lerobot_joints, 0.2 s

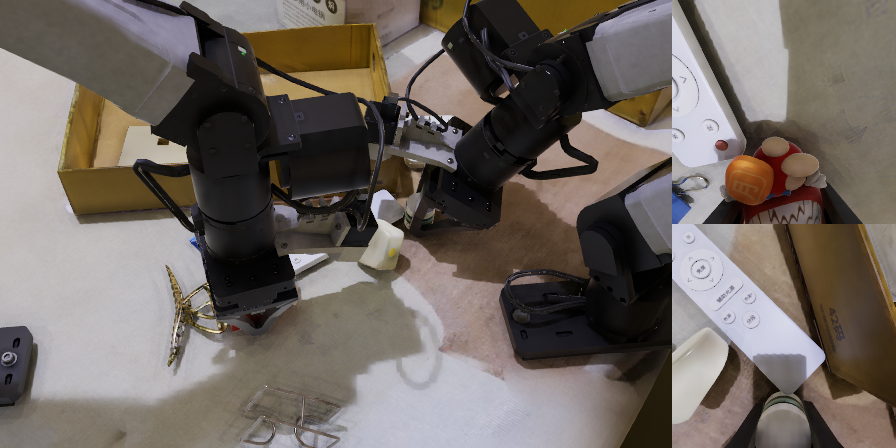R joints 31 58 16 -25 -19 -37, 134 -157 14, 14 47 -87, 95 -30 -1, 29. L joints -82 102 61 -48 0 -5, 44 17 20, 1 1 -100, -98 -22 -1, 52. Camera -328 -29 566, 64 -6 -77, -9 -100 -1
{"right_j1.pos": 30.9, "right_j2.pos": 58.4, "right_j3.pos": 16.5, "right_j4.pos": -24.6, "right_j5.pos": -19.1, "right_j6.pos": -37.4, "right_grip.pos": 32, "left_j1.pos": -82.3, "left_j2.pos": 102.0, "left_j3.pos": 60.5, "left_j4.pos": -48.2, "left_j5.pos": 0.4, "left_j6.pos": -4.9, "left_grip.pos": 56}

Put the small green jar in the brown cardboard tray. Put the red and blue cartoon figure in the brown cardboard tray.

{"right_j1.pos": 30.9, "right_j2.pos": 58.5, "right_j3.pos": 16.5, "right_j4.pos": -24.6, "right_j5.pos": -19.1, "right_j6.pos": -37.4, "right_grip.pos": 22, "left_j1.pos": -82.3, "left_j2.pos": 102.0, "left_j3.pos": 60.5, "left_j4.pos": -48.2, "left_j5.pos": 0.4, "left_j6.pos": -5.0, "left_grip.pos": 44}
